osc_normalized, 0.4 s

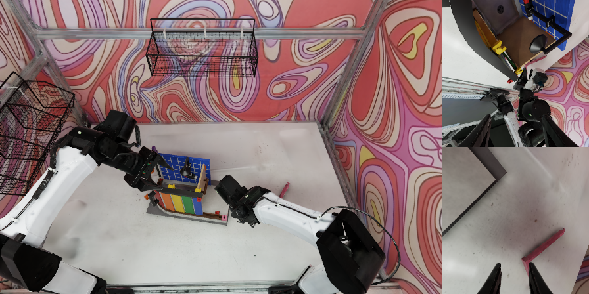R 277 -164 90, 53 -20 -82, 47 -73 49, 27. L 268 101 270, 6 -63 -77, 73 -50 47, 54. Camera -120 -59 872, 64 -1 -77, -1 -100 0

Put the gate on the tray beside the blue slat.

[-0.007, -0.271, 0.010, -0.053, 0.408, 0.116, 0.19, 0.000, 0.000, 0.000, 0.000, 0.000, 0.000, -0.26]
